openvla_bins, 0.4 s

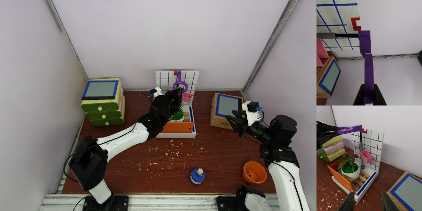R 318 41 705, -56 -48 67, 82 -45 36, 38. L 101 -66 750, 51 -66 55, 1 -63 -78, 10. Camera 883, -1 -63 -78

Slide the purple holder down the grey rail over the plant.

128 128 128 128 128 128 108 127 132 134 128 128 128 0
